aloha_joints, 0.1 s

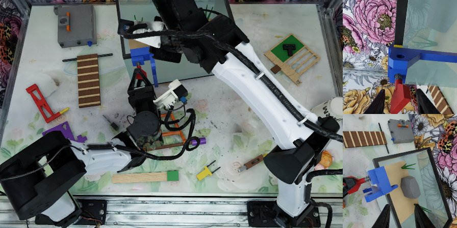R joints 42 117 128 -56 1 -47, 404 54 286, 54 46 -70, 83 -18 52, 35. L joints -53 100 36 65 -65 86, 348 102 184, 98 21 1, 3 -10 -99, 45. Camera -1 3 844, 34 2 -94, 1 -100 -2
[-0.917, 1.737, 0.626, 1.142, -1.126, 1.496, 0.48, 0.727, 2.042, 2.228, -0.976, 0.017, -0.813, 0.37]

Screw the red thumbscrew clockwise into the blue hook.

[-0.919, 1.738, 0.628, 1.161, -1.124, 0.819, 0.49, 0.727, 2.042, 2.228, -0.976, 0.017, -0.813, 0.37]
